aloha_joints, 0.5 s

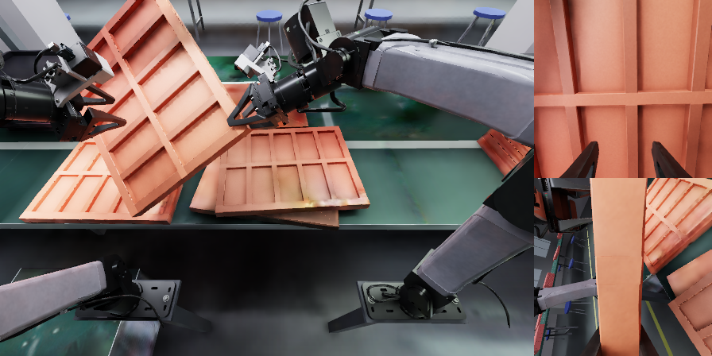R joints 37 97 91 -39 -52 19, 255 58 291, -15 90 -42, 58 -26 -77, 24. L joints 20 63 76 -65 41 73, 273 298 304, 66 -44 -61, -74 -51 -43, 50. Camera -86 -5 551, 62 2 -79, 1 -100 -1
[0.350, 1.092, 1.326, -1.131, 0.711, 1.271, 0.54, 0.654, 1.686, 1.591, -0.686, -0.916, 0.325, 0.26]

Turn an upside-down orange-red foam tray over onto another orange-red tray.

[0.350, 1.090, 1.324, -1.131, 0.714, 1.271, 0.54, 0.653, 1.692, 1.608, -0.698, -0.910, 0.316, 0.00]
